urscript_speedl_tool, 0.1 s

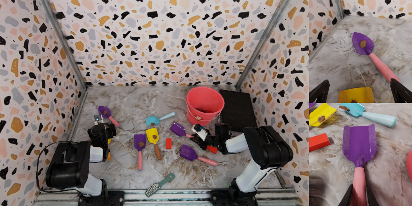R 229 851 454, -69 56 46, 54 -4 84, 19. L -294 791 491, -25 43 87, 96 1 27, 93. Camera 871, 0 76 65, 100 0 0

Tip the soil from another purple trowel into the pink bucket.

speedl(in_tool([-0.023, -0.012, 0.007, 0.04, -0.05, 0.07]), a=5) # right
rq_move(255) # right
speedl(in_tool([0.000, 0.000, 0.000, 0.00, 0.00, 0.00]), a=5) # left
rq_move(0) # left
